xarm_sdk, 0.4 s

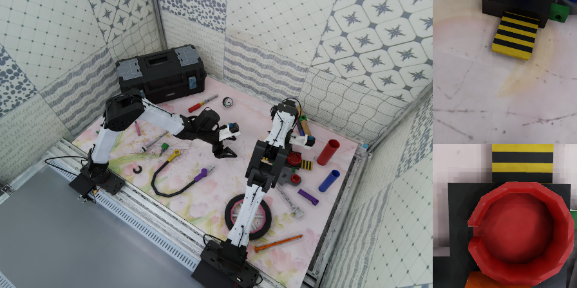R 494 -281 50, 9 -29 -95, -95 -30 0, 35. L 396 -85 50, 39 -72 -57, -85 -53 8, 87. Camera -131 -339 964, 46 30 -84, 54 -84 0
right.set_servo_cartesian([494.5, -280.7, 50.1, 179.7, -17.8, -72.2])
right.set_gripper_position(329)
left.set_servo_cartesian([396.2, -84.7, 50.3, 172.2, -54.7, -51.8])
left.set_gripper_position(812)

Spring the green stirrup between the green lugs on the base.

right.set_servo_cartesian([488.0, -271.7, 86.3, 179.9, -17.8, -72.2])
right.set_gripper_position(0)
left.set_servo_cartesian([379.6, -33.6, 98.8, 167.5, -55.0, -32.0])
left.set_gripper_position(823)
